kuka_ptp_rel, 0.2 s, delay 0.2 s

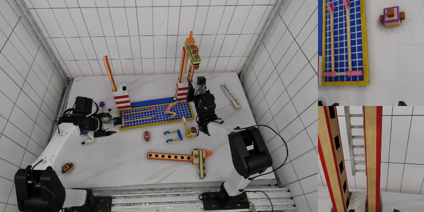R joints 15 99 51 48 9 1, 502 -196 224, 99 11 -1, 11 -99 -1, 37. L joints -4 81 62 -47 30 80, 313 196 148, 31 -52 -80, -94 -7 -32, 53. Camera -99 -2 933, 55 -2 -83, -4 -100 0

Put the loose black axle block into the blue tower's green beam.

R: PTP_REL {A1 0.00, A2 -0.03, A3 -0.04, A4 0.29, A5 0.00, A6 -0.05}
R: GRIP(38.1)
L: PTP_REL {A1 3.23, A2 -1.95, A3 -1.33, A4 -3.98, A5 -1.30, A6 1.35}
L: GRIP(53.5)
